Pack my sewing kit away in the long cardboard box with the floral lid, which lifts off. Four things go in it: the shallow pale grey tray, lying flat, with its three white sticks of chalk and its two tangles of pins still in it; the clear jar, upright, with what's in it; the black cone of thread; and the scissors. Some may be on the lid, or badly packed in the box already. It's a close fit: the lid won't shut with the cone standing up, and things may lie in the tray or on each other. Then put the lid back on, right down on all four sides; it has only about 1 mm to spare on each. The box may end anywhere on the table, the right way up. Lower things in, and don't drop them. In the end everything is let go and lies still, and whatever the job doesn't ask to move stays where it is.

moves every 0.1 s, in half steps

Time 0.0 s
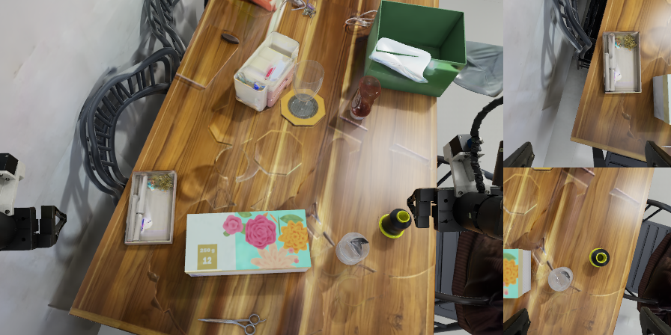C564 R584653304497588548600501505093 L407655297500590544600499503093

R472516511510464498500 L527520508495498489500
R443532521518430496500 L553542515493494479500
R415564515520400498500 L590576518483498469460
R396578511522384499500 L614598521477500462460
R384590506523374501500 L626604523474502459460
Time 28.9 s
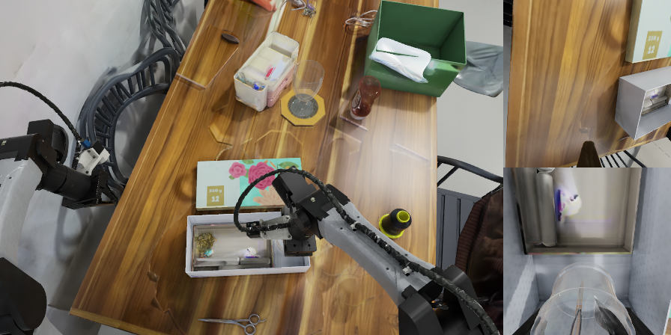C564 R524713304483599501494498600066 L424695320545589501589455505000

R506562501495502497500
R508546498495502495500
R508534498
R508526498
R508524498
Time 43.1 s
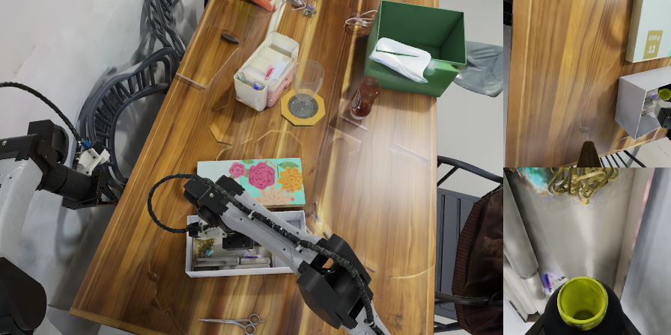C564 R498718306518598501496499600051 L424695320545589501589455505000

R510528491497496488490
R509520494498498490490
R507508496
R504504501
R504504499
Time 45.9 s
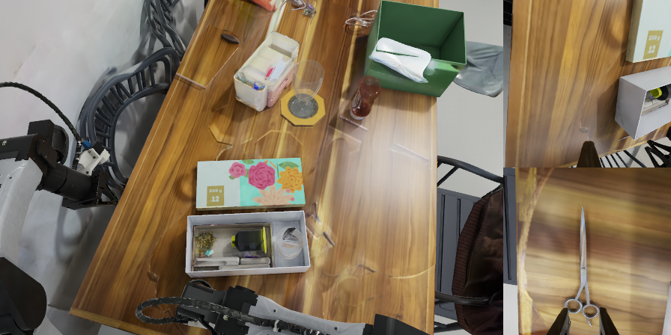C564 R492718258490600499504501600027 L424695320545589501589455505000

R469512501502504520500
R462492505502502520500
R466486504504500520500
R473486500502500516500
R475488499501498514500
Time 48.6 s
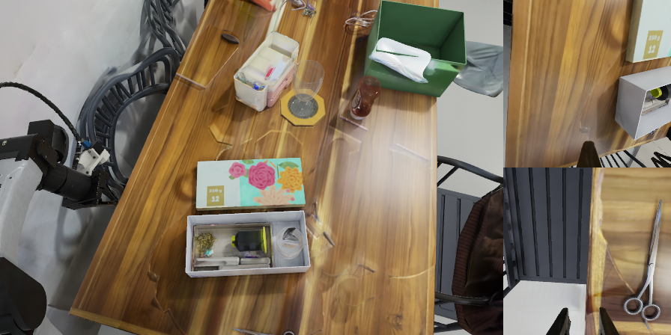C564 R510717232482598500517503598027 L424695320545589501589455505000

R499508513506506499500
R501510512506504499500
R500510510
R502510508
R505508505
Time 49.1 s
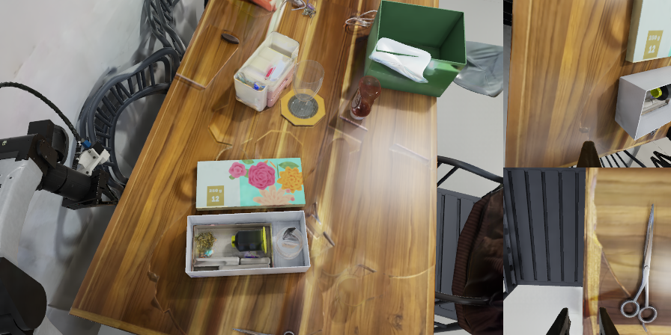C564 R510717233481598502519501598027 L424695320545589501589455505000

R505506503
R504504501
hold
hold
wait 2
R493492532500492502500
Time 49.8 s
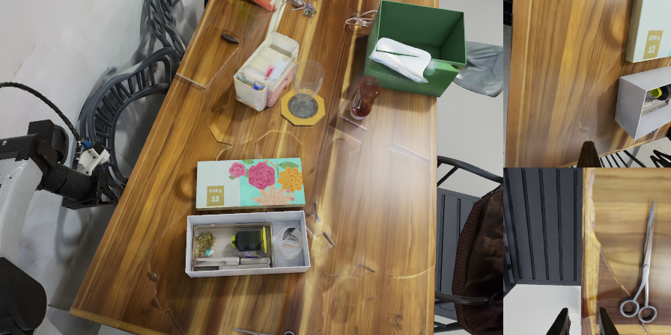C564 R510718234482598503519501598027 L424695320545589501589455505000

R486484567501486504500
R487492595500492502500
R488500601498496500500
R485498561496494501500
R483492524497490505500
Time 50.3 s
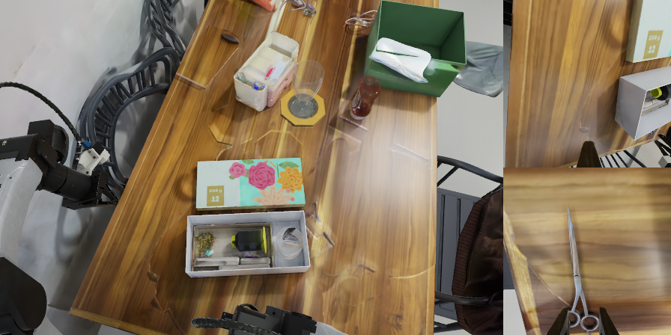C564 R512720252486599505524498597027 L424695320545589501589455505000

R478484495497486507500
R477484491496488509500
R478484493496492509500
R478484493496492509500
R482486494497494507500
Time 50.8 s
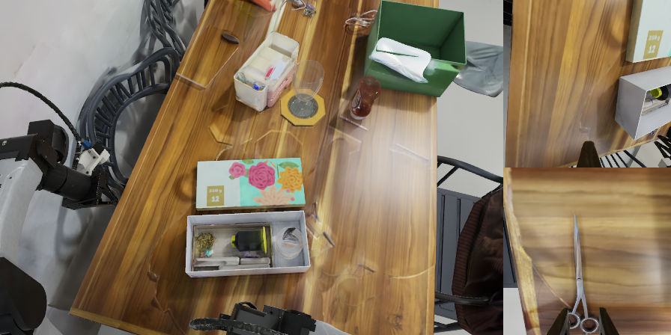C564 R510719252484599504520500598027 L424695320545589501589455505000

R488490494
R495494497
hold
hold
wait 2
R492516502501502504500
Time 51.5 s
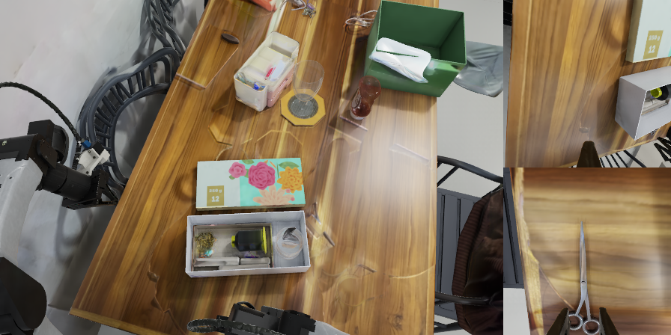C564 R509718252482598503518501598027 L424695320545589501589455505000

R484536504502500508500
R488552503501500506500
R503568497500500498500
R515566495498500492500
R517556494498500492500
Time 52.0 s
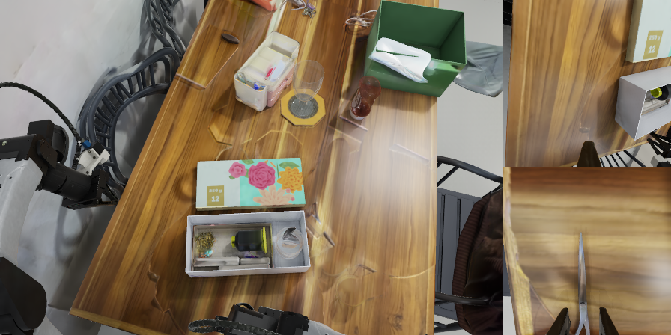C564 R507725252480598503518500598027 L424695320545589501589455505000

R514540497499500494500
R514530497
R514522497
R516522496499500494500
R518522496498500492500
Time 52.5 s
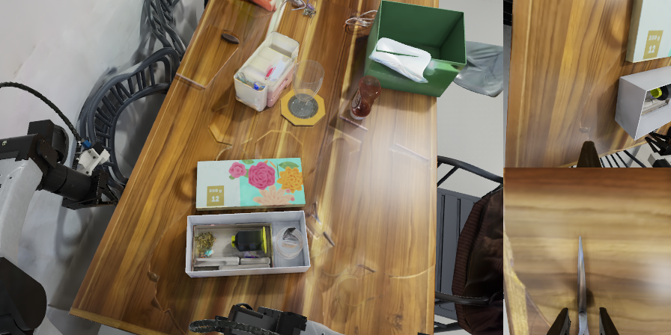C564 R506727252479598504518500598027 L424695320545589501589455505000

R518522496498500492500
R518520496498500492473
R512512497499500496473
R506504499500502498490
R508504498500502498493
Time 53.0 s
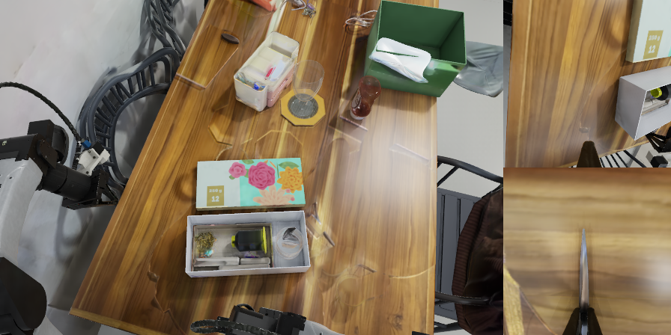C564 R508729252481598503518501598008 L424695320545589501589455505000

R508504498500502498493
R508504498500500498493
R508504498
R508504498
R508504498
R508502498
R522478497498502490493
R536454496496504480493
R519418522496512480493
R491388549497520486493
R461368581499528494493
R455368592499532494493
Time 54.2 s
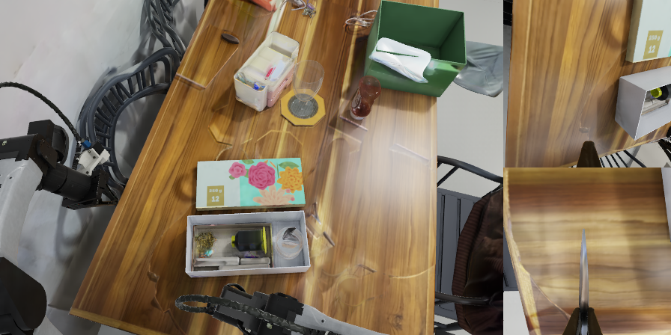C564 R503712260485599503527501596008 L424695320545589501589455505000

R457386598497534488493
R457398600495536489493
R451428611495540487493
R450454622495542487493
R436486633498542492493
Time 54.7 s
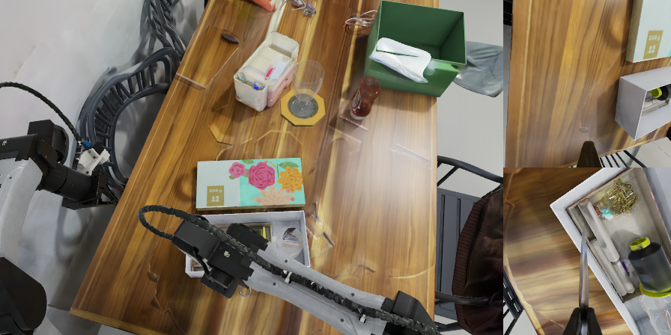C564 R487696284486599505548502588008 L424695320545589501589455505000

R425506638502540500493
R451532599502532498493
R481550560498524492493
R510536524498516490493
R510512516501512494493
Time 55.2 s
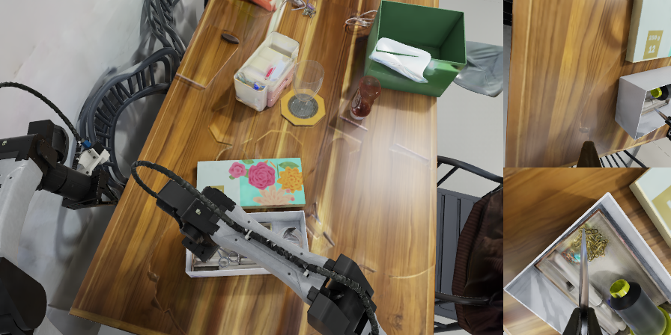C564 R478705298490599505560503580008 L424695320545589501589455505000

R505492515504508499493
R505488513504506499493
R505488513504506499493
R505488513504506499493
R503488512504504499493
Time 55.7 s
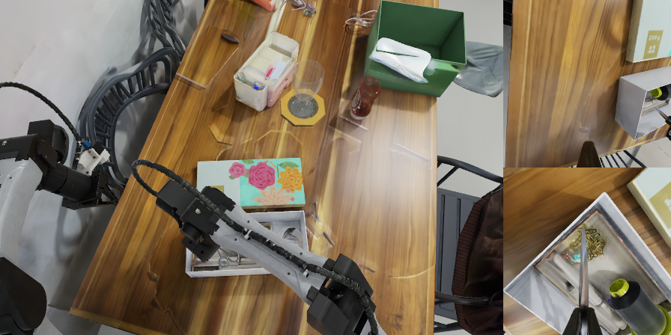C564 R478704299490599505562502579008 L424695320545589501589455505000

R502492510
R503498505
R505504503
R504506501
R502506500
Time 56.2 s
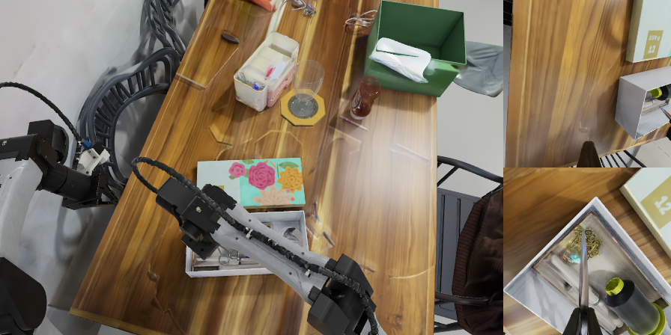C564 R479703300490599507563501578008 L424695320545589501589455505000

R500506500
R500504498
hold
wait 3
R493524506503500505493
R487548513506500509493
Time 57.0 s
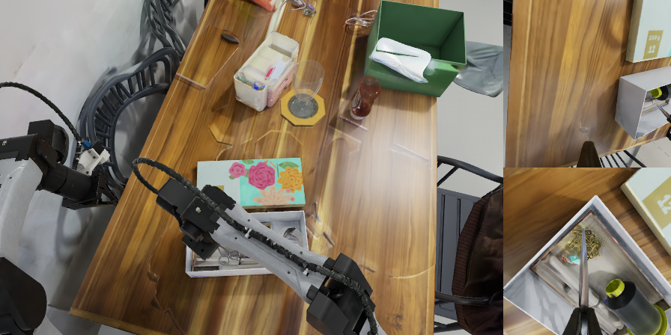C564 R479706300491599506563501578008 L424695320545589501589455505000

R490566510504500507493
R489556513506500509493
R489546513506500509493
R491556512506500507493
R495546507
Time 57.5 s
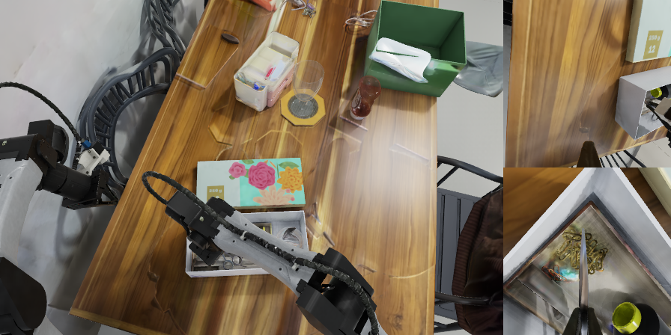C564 R480719299491599506563501578008 L424695320545589501589455505000

R497538505502500502493
R497524505
R495512505
R497506505
R498504502
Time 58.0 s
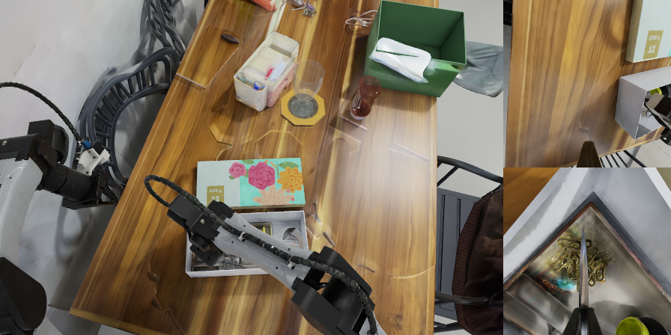C564 R480722299491599506563501578008 L424695320545589501589455505000

R498504502
R500504502
hold
hold
hold
